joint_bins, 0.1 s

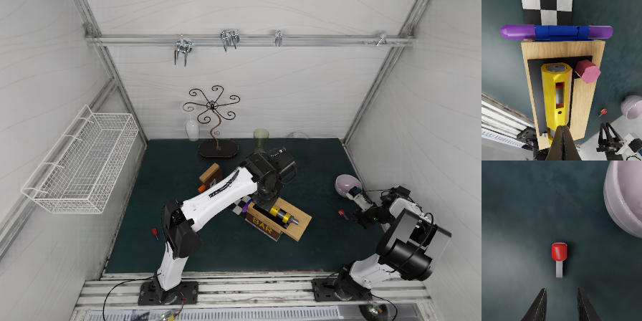R joints -39 88 50 -43 -25 -70, 259 -430 56, 38 23 -90, 53 -85 1, 30. L joints -56 114 121 -81 -2 -108, 241 -51 217, 17 -21 -96, 77 -58 26, 0. Camera -135 66 887, 64 -2 -76, -2 -100 1

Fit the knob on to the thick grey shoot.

128 128 128 128 128 128 82 128 128 128 128 128 128 0
